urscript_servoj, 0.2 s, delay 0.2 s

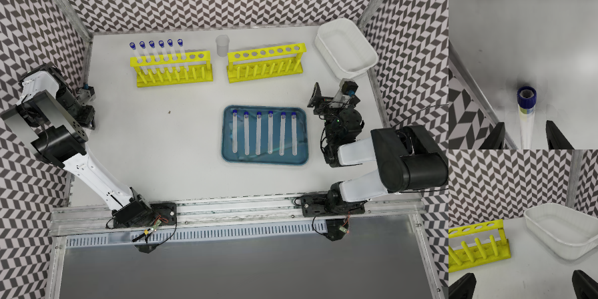R joints 3 91 10 76 10 5, 361 -319 139, 99 -13 -10, -14 -99 -7, 92. L joints 31 124 94 -64 -7 43, 321 525 27, -15 6 -99, -21 -98 -2, 42. Camera -46 52 836, 30 -2 -95, -6 -100 0
servoj([0.0477, 1.5841, 0.1730, 1.3221, 0.1816, 0.0837]) # right
rq_move(0) # right
servoj([0.5431, 2.1682, 1.6371, -1.1224, -0.1210, 0.7462]) # left
rq_move(139) # left

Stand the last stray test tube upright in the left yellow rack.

servoj([0.5417, 2.1951, 1.6304, -1.1107, -0.1204, 0.7486]) # left
rq_move(138) # left
